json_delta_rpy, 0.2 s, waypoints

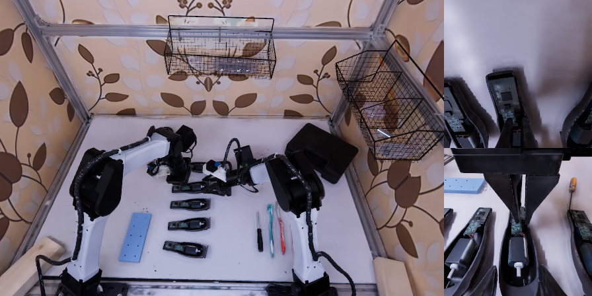R 363 -6 30, -2 91 -42, 100 2 -2, 41. L 367 73 40, 1 -12 -99, 99 -11 2, 5. Camera -146 -72 862, 64 1 -77, 1 -100 0

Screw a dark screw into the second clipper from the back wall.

{"right": {"position": {"x": -0.2, "y": 0.0, "z": 0.0}, "rotation": {"roll": 0.1, "pitch": 0.0, "yaw": 0.5}, "grip": 0.39}, "left": {"position": {"x": -0.6, "y": 0.6, "z": -4.4}, "rotation": {"roll": 0.4, "pitch": 0.7, "yaw": 0.1}, "grip": 0.00}}
